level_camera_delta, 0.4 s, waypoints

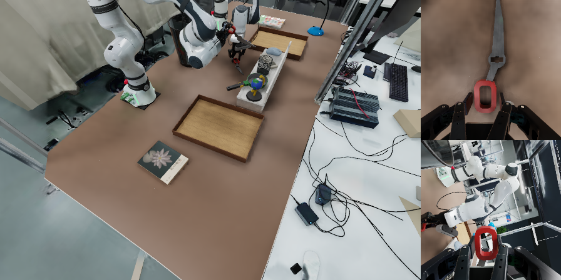R 95 502 1078, 48 0 88, 23 -97 -12, 40. L 187 851 1342, 0 100 0, -93 0 -37, 52. Camera 866, -1 82 57, 100 1 0

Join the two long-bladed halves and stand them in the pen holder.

R500500500500500500460 L500500499500500500461
